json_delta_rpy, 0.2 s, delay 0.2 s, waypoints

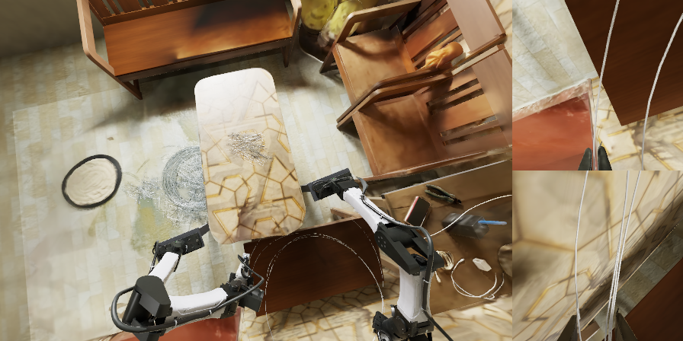R -579 -274 131, -63 26 -73, 73 53 -44, 27. L -240 170 34, -28 1 -96, -50 -86 13, 3. Camera 99 -25 886, 13 -5 -99, -37 -93 0

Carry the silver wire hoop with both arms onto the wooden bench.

{"right": {"position": {"x": 1.7, "y": 16.5, "z": -93.3}, "rotation": {"roll": -2.3, "pitch": -8.5, "yaw": -1.6}, "grip": 0.00}, "left": {"position": {"x": 24.8, "y": 4.5, "z": -60.1}, "rotation": {"roll": -1.2, "pitch": -10.3, "yaw": -1.2}, "grip": 0.00}}
